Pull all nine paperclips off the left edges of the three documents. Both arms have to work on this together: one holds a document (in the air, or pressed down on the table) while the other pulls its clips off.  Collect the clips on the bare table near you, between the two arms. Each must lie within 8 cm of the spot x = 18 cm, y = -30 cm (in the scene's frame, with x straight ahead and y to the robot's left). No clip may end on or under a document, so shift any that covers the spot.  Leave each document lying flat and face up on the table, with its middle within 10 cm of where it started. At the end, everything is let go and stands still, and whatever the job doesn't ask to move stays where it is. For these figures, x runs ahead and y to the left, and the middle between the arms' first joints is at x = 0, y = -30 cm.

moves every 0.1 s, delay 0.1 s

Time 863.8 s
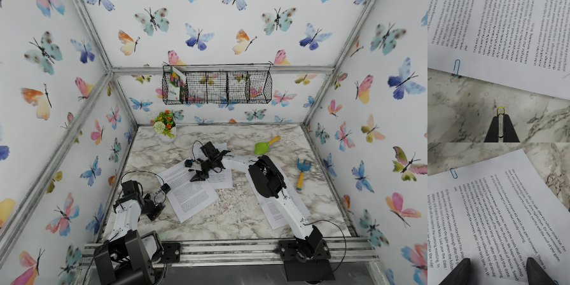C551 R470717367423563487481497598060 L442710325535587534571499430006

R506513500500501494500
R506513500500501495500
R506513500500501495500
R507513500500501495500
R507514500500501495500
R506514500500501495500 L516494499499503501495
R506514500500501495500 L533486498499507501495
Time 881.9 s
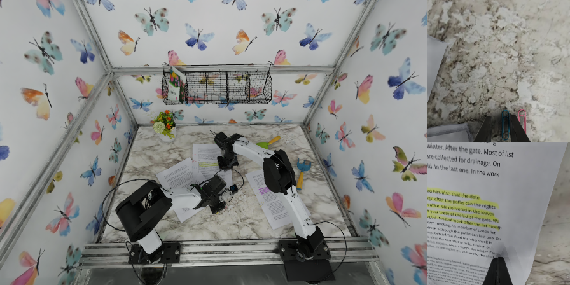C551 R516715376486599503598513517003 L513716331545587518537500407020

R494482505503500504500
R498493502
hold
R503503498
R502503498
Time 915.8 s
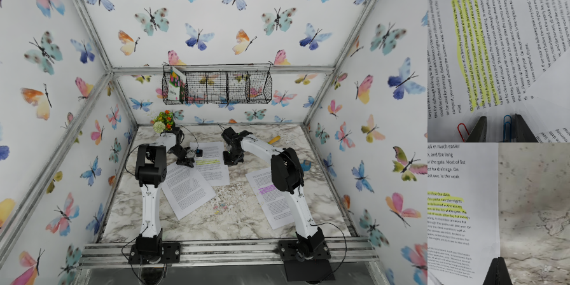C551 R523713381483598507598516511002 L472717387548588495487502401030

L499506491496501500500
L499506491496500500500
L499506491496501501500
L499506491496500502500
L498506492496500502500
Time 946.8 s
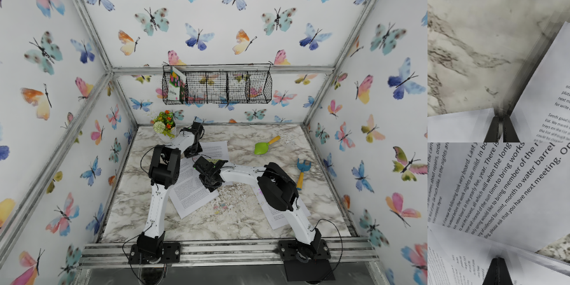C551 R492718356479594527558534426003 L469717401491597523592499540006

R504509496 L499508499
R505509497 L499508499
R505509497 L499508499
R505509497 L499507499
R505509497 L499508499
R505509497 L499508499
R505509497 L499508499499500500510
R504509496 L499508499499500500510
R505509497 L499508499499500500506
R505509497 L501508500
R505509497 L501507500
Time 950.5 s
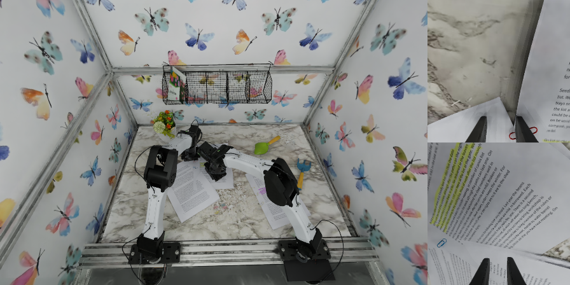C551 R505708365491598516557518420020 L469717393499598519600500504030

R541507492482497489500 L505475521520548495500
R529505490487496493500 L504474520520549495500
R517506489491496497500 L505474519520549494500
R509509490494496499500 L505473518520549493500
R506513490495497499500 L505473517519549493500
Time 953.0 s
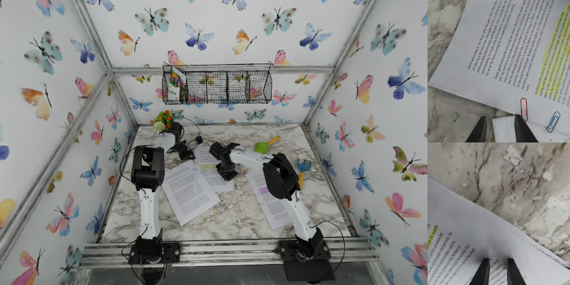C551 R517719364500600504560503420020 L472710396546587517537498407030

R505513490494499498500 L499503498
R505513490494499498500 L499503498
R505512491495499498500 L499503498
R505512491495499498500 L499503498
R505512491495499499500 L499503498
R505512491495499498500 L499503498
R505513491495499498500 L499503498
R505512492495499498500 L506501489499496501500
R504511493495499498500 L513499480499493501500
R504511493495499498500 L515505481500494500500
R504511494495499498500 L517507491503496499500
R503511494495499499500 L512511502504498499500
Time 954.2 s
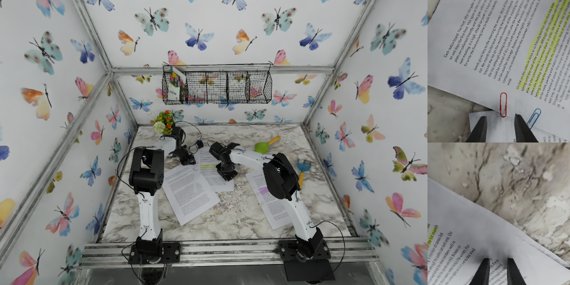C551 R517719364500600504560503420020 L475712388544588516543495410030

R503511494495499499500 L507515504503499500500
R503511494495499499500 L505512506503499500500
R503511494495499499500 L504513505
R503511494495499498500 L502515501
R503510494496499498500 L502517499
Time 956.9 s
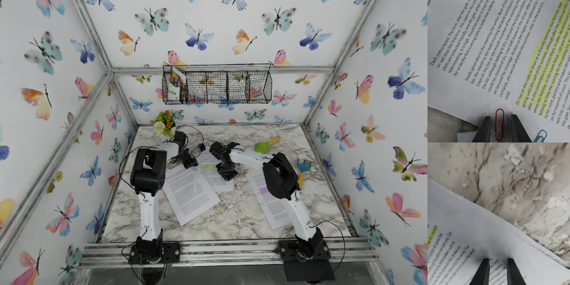C551 R517719364499600502560502420020 L477717389546587520544497410013

R503510495497500498500 L497506498499500502495
R503510494497499498500 L497506497
R503510494497499498500 L498506496
R503510494497500498500 L498506496
R503510494497500498500 L498506496
R503510494497500498500 L497502497
R503510494497500498500 L497500497
R503510494497500498500 L494499500
R503510494497500498500 L491499503
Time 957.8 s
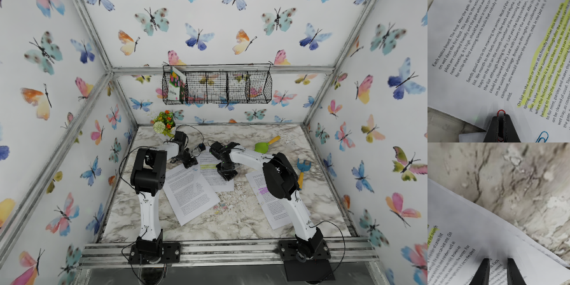C551 R517719364499600502560502420020 L476717389545587520544498410007

R503510494497500498500 L487499506
R503510495497500498500 L486499508
R503510494497500498500 L484499511
R503510494497500498500 L481498513
R503510494497499498500 L479498516503499503500
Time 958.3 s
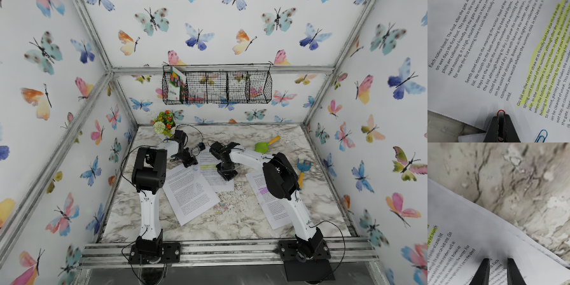C551 R517719364499600502560502420020 L476717389548587515542493410007

R503510494497500498500 L476498519504498503500
R503510494497500498500 L476498519505498504500
R503510494497500498500 L476498518506497505500
R503510495497500498500 L476498518507497506500
R503510494497500498500 L476498518507497506500
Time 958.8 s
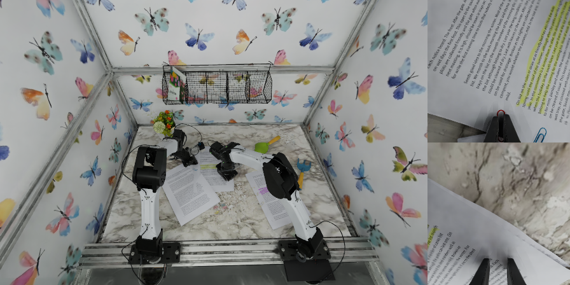C551 R517719364499600502560502420020 L476717389550586512540489409007

R503510494497500498500 L476498518507496506500
R503510494497500498500 L476498519507496506500
R503510494497500498500 L476498518507496506500
R503510494497500498500 L476498518507496506500
R503510494497500498500 L477498518507496506500
R503510494497500498500 L477498518507496507500
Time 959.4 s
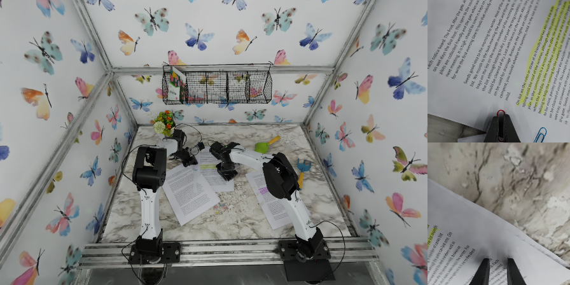C551 R517719364499600502560502420020 L476717389551585512540489409007

R503510494497500498500 L477498518507496507500
R503510494497500498500 L477498518507496507500
R503510495497500498500 L477498518507496507500
R503510494497500498500 L500500500500500500500
R503510494497500498500
R503510494497500498500
R503510494497500498500
R503510494497500498500 L497501502502497507500
R503510494497500498500 L495502504505495514500
R503510495497500498500 L492503506502495520500
R503510494497500498500 L487503508499495525500
R503510494497500498500 L485503510495496526500
R503510494497500498500 L485503511494496525500
R503510494497500498500 L486503509498509519500
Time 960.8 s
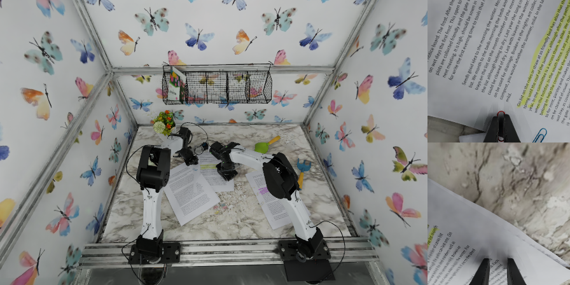C551 R517719364499600502560502420020 L477717389532595506541492409007

R503510494497500498500 L486502509502520514500
R503510494497500498500 L486502509505527509500
R503510494497500498500 L487502508506529507500
R503510495497500498500 L487502509506512506500
R503510494497500498500 L487502510505494506500
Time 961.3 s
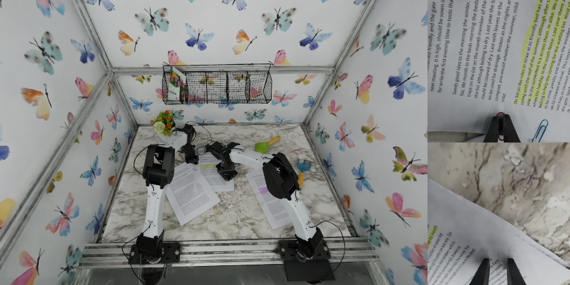C551 R517719364499600502560502420020 L477718389526596498519492402007

R503510494497500498500 L486502511504470506500
R503510494497500498500 L486502511504451506500
R503510494497500498500 L486502512504447507500
R503510494497500498500 L486502512503449507500
R503510494497500498500 L486502512503473507500
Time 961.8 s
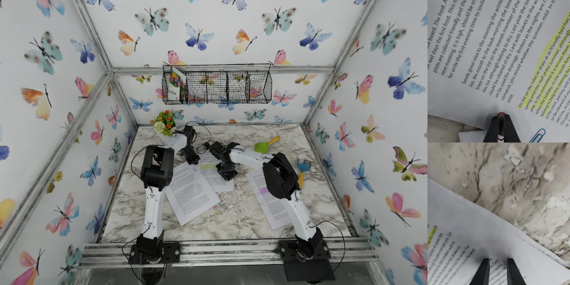C551 R517719364499600502560502420020 L476718389524597507555492417007

R503510495497500498500 L486502511504495506500
R503510494497500498500 L487502510505522505500
R503510494497500498500 L487502509505542505500
R503510494497500498500 L487502509505547504500
R503510494497500498500 L487502508505545503500
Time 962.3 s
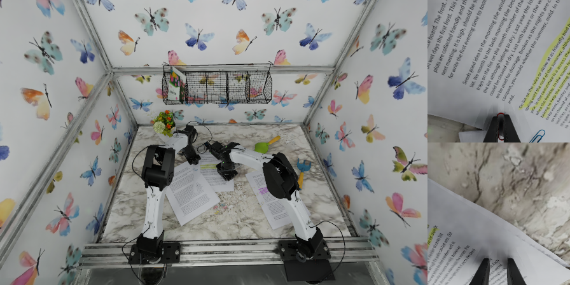C551 R517719364499600502560502420020 L477718389524597501538492408007

R503510494497500498500 L487502509506521503500
R503510495497500498500 L487502510506499503500
R503510494497500498500 L487502511505472504500
R503510494497500498500 L486502511504452504500
R503510494497500498500 L486502512503448505500
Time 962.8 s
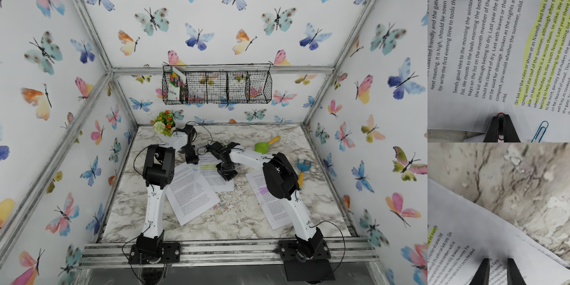C551 R517719364499600502560502420020 L476718389525597502536493407007

R503510494497500498500 L486502512503450506500
R503510494497500498500 L486502511503473506500
R503510494497500498500 L486502511504495505500
R503510494497500498500 L487502510505512505500
R503510494497500498500 L487502510505522505500
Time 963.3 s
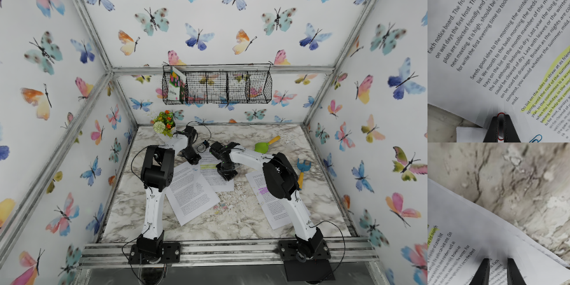C551 R517719364499600502560502420020 L476718389523597507558492419007

R503510494497500498500 L487502510505519504500
R503510494497500498500 L487502510504512504500
R503510494497500498500 L487502510504506504500
R503510494497500498500 L487502510504503504500
R503510494497500498500 L487502510504502504500
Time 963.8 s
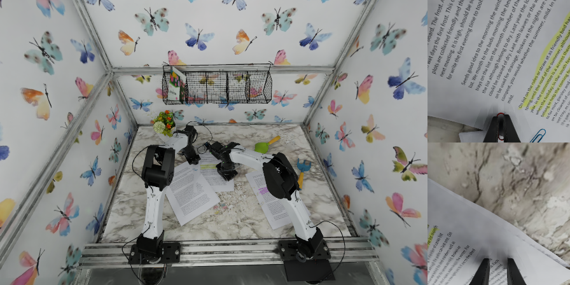C551 R517719364499600502560502420020 L476718389523597504545493411007

R503510494497500498500 L487502510504501504500
R503510494497500498500 L487502510504500503500
R503510494497500498500 L487502510504500503500
R503510495497500498500 L487502510504500503500
R503510494497500498500 L487502510504500503500
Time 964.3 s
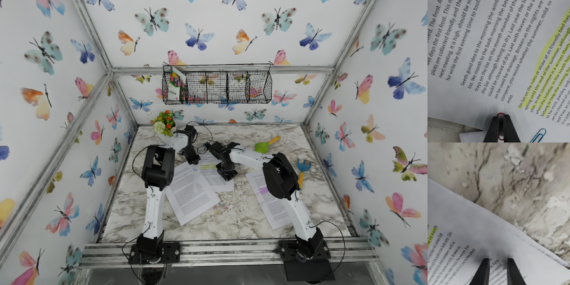C551 R517719364499600502560502420020 L476718389523597504544493410007

R503510495497500498500 L487502510504499503500
R503510494497500498500 L487502510504499503500
R503510494497500498500 L487502510504499503500
R503510494497500498500 L488498509504499503500
R503510494497500498500 L488495509504499503500
R503510495497500498500 L489492508504499503500
R503510495497500498500 L490488507504499503500
R503510494497500498500 L490489507504499503500
R503510494497499498500 L490489507504499503500
R503510494497500498500 L490489507504499503500
R503510494497500498500 L489489507504499503500
R503510494497500498500 L490489507504499503500
R503510494497500498500 L490489507504499503500
R503510494497500498500 L490489507504499503500
R503510495497500498500 L490489507504499503500
R503510494497500498500 L491490507503499503500
R504511494497500498500 L492490506503499503500
R506511493496500497500 L495490506503499502500
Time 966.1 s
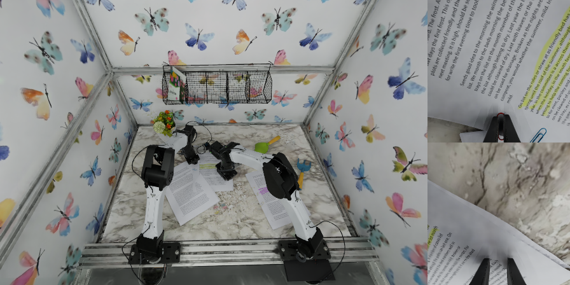C551 R516719365497600504560505420020 L474717390520598505544495410007

R509511491495500496500 L500491504
R510511490495500495500 L502491504
R510511490495500495500 L503492504
R511511490495500495500 L503493504
R511511489495500495500 L503494504
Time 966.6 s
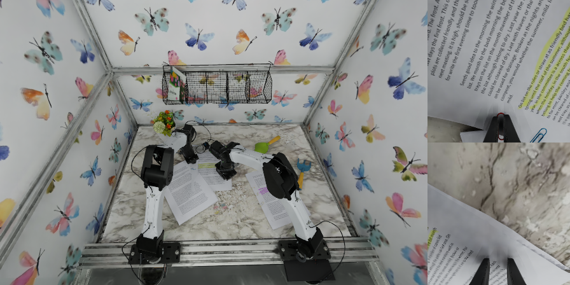C551 R515719365496600504560506420020 L473717390519598505545496411007

R511511489495500495500 L504495503
R511511489495500495500 L504495503
R511511489495500495500 L504496503
R511512489495500495500 L503496503
R511512489495500495500 L503497503
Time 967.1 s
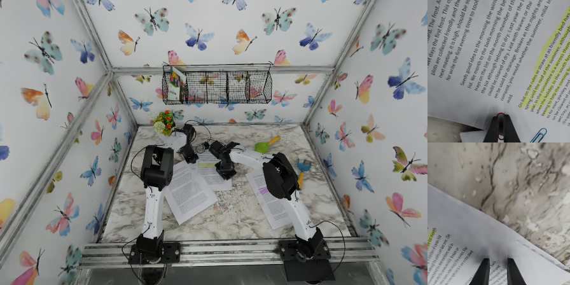C551 R515718366496600504560506420020 L473716390519598505545496411007

R511512489495500494500 L503498503
R511512489495500495500 L503498503
R511512489495500495500 L503499503
R511512489495500494500 L503499503
R511512489495500494500 L503500503
R511512489495500494500 L503500503
R511512489495500494500 L503500502
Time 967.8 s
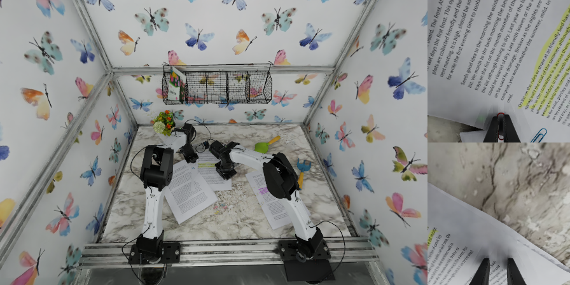C551 R515718366496600504560506420020 L473715391519598506545497411007

R512512489495500494500 L503501501
R512512488495500494500 L502501501
R512512488495500494500 L502501500
R512512488495500494500 L502501500
R512512488494500494500 L502501500
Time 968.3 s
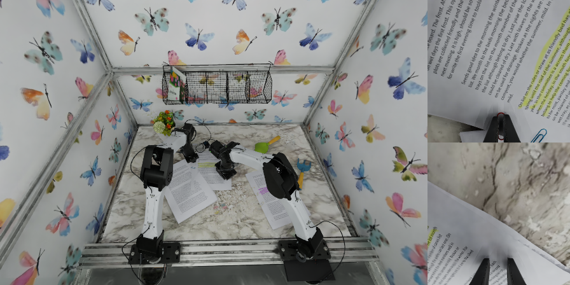C551 R515718366495600505560506420020 L473715391519598507545498411007

R512512488494500494500 L502501500
R512512488494500494500 L502501499
R512512488494499494500 L501501499
R512512488494499494500 L501501498
R512513487494499494500 L501501498
R512512487494499494500 L501501498
R512512487494499494500 L501502498
R512512487494499494500 L500502498498501499500
R512512487494499494500 L500503498498513499500
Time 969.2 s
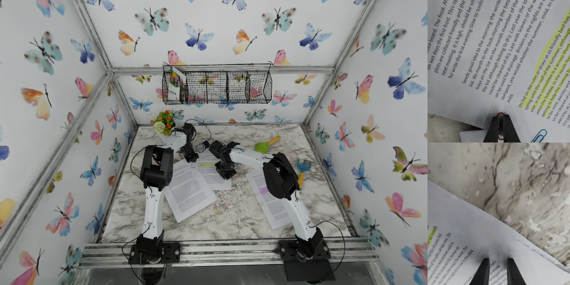C551 R515718366495600505560507420020 L473715392519598508545498410007

R512512487494500494500 L500503498498525499500
R512513487494499494500 L499506497497535499500
R511514487494499494500 L496514494496540500500
R512515486494499494500 L493519492495519501500
R512515486494499494500 L492520490494497501500
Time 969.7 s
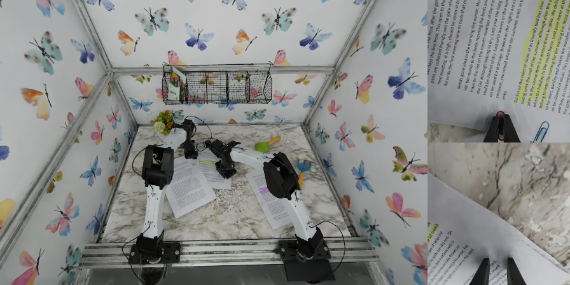C551 R515718367495600505560507420020 L475711395524597506516502401007

R513515485494499493500 L491521489493466501500
R513515485494499493500 L490520490492443500500
R513514485494499493500 L490512491493439501500
R513512486494499493500 L492506494494443501500
R514512486494500493500 L494506495496473502500
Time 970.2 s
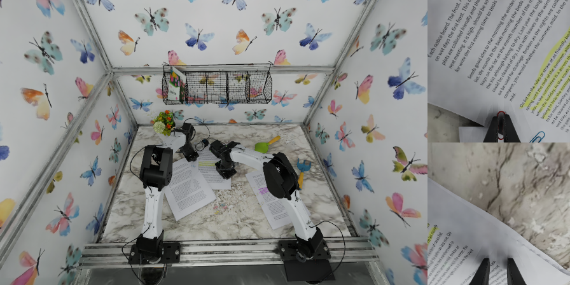C551 R515718367495600505560507420020 L473715393520597513561498421007

R514512486494500493500 L494507495497499502500
R514512486494500493500 L494507494498532503500
R514512486494499493500 L494506494498556503500
R514513486494499493500 L494509493497560502500
R514514485494499493500 L492516491496557503500
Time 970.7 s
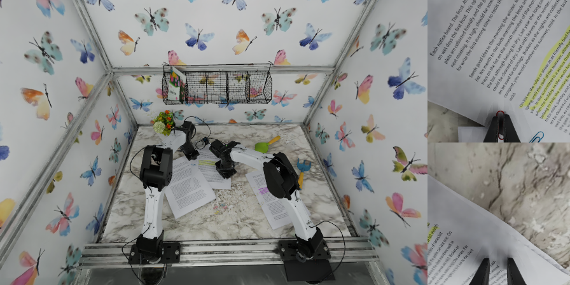C551 R515718367494600506559508420020 L475711396523597510538500407007

R514515484493499493500 L489521487494528503500
R513513484493499493500 L489522485493501502500
R512510486494499494500 L497529473486470500500
R512511486494499494500 L504528470485448497500
R512511486494499494500 L507517475488444497500
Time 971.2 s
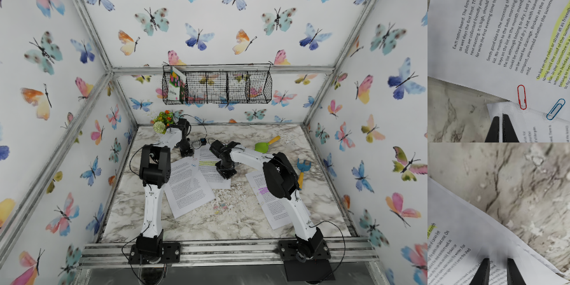C551 R515719367495600505560507420020 L467714398519597513541505409005

R512511486494499494500 L509510482491447496500
R512511486494499494500 L509511484491477497500
R512511486494499494500 L507517480490503499500
R512511486494499494500 L507521475488524501500
R512511486494499494500 L508521473488536501500
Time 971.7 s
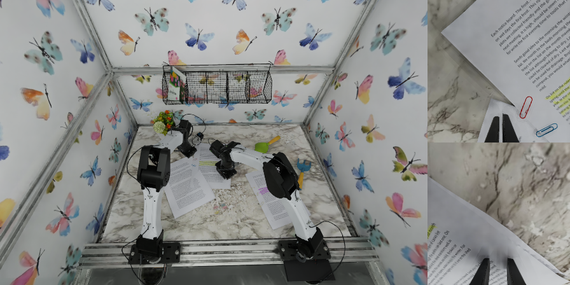C551 R515719367495600505560507420020 L468710400516596523566507426005

R512510486494499494500 L508525471486531500500
R512511486494499494500 L507534467483522500500
R512511486494499494500 L508540463481514499500
R512511486494499494500 L510539463481510499500
R512511486494499494500 L510536465481507498500
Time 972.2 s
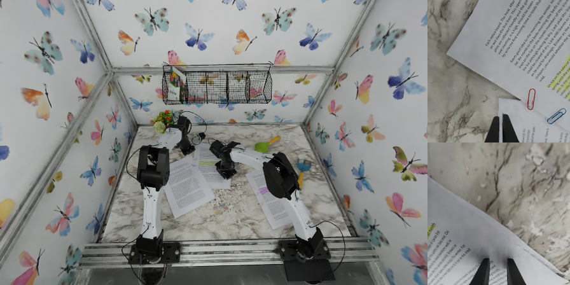C551 R515719367495600505560507420020 L468707402517596523549512414005

R512511486494500494500 L510536466481506498500
R512511486494500494500 L508533468483505499500
R512511486494500494500 L506522475487503499500
R512511486494499494500 L504509483493502499500
R512511486494500494500 L503502490496501500500
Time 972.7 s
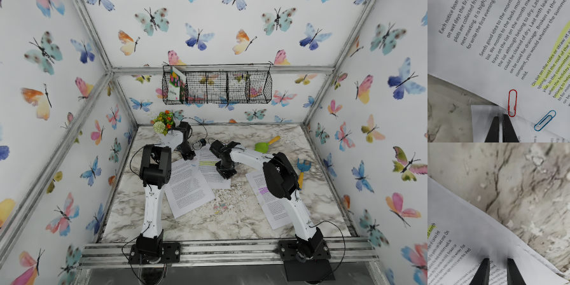C551 R515719367495600505560507420020 L469716395520598508545498411005

R512511486494500494500 L501501495
R512511486494499494500
R512511486494500494500
R512511486494500494500 L499499502
R512511486494500494500 L499499503
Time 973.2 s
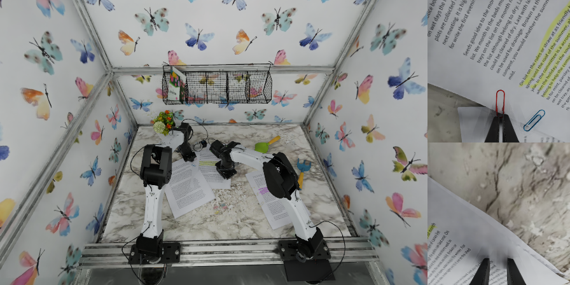C551 R515719367495600505560507420020 L470716393520598506544496410005

R512511486494499494500 L499499503
R512511486494499494500 L499499502
R512511486494500494500 L499499502
R512511486494500494500 L499499502
R512511486494500494500 L499499502
R512511486494500494500
R508513490494500494500 L502488497
R505515495494500494500 L504476492
R505515495494499494500 L505476491502506497525
R506515494495500495500 L506477492505513494525
R506515494497500496500 L505479494506519490514
R505514494497500496500 L508485492506525488500
R505514494497500496500 L507488493505527486500
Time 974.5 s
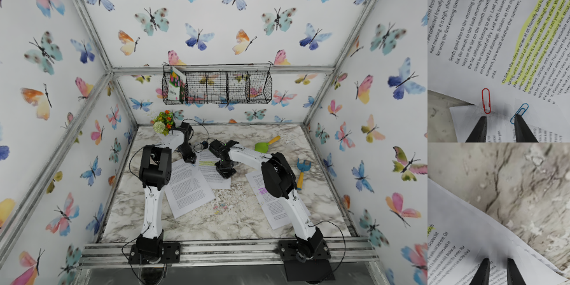C551 R515719367497600502560503420020 L472714390525597504531495405030

R506514494497500496500 L506489491505528485500
R505514494497500496500 L507489490504529484500
R506514495497500496500 L508490489502530484500
R505515494497500496500 L509493488500530484500
R505514494497500496500 L509497489499529484500
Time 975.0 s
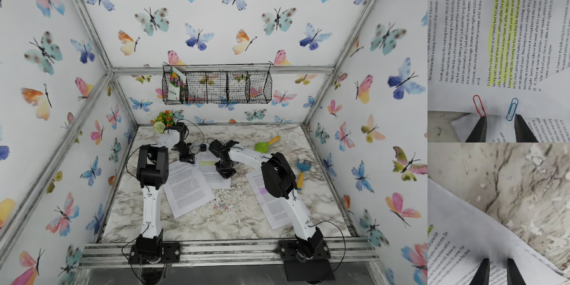C551 R516719367497600502560503420020 L474710390539592498498499400030

R505514495497500496500 L508506484497521488500
R506514495497500496500 L507511482496513491500
R505514495497500496500 L506512484497507494500
R505514494497500497500 L506514486497504495500
R505514495497500497500 L505513491498503496500
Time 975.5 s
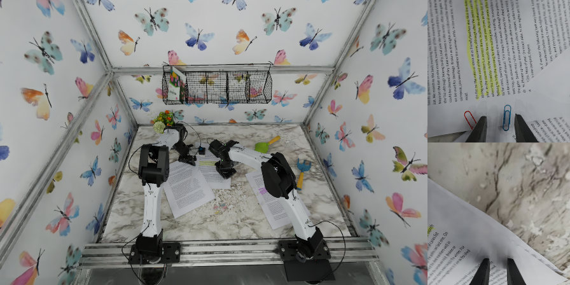C551 R516719367497600502560503420020 L475714386545589490481498402030

R505515494497500496500 L505511496499502496500
R505514494497500496500 L504511496499501496500
R505514494497500497500 L502514494498501496500
R505514495497500497500 L502513493497501496500
R505514494497500497500 L503509494498501496500
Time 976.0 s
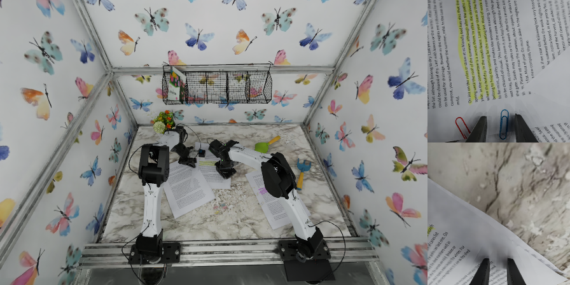C551 R516719367497600502560503420020 L475717386545589490480499402030

R505514494497500496500 L504506495498501496500
R505515494497500496500 L503506495498501497500
R505514494497500497500 L504506495498501497500
R505514495497500497500 L504506495498501497500
R506515494497500496500 L503506495498501497500
R505514494497500497500 L502506495498500498500
R505514494497500497500 L501506496
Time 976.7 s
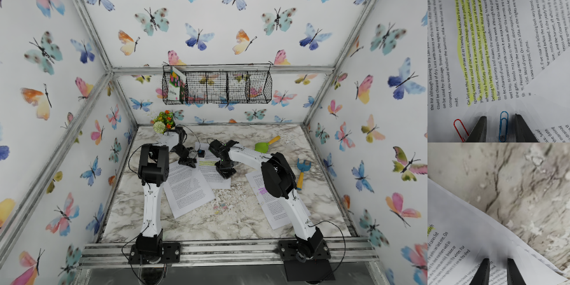C551 R516719367497600502560503420020 L475717386548587490480500402030

R505514495497500497500 L500506496
R505514494497500496500 L500506496
R505514494497500497500 L500506496
R505514494497500497500 L500506496
R505515494497500496500 L500506496
R505514494497500497500 L500506496
R505514495497500497500 L500506496
R505514494497500497500 L500506496
R505515494497499497500 L499505496498503502481
R505514494497499497500 L498504496498505502481
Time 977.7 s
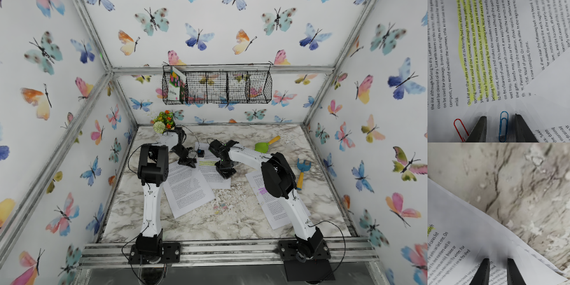C551 R516719367497600502560503420020 L475717385549586489480499402022

R505514494497500497500 L498504498499505502489
R505514494497500497500 L498504501500503502500
R505514495497500497500 L498504501
R505514494497500497500 L498504501
R505515494497500496500 L498504501
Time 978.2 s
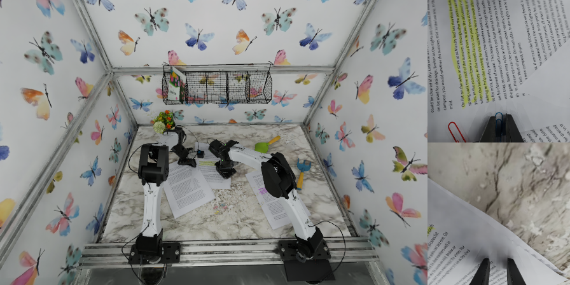C551 R516719367497600502560503420020 L475717385549586487477499403012

R505514494497500497500 L498504501
R505514494497500497500 L498504501
R505514494497500497500 L497499502
R506515494497500496500 L496495503
R505515494497500496500 L493494504
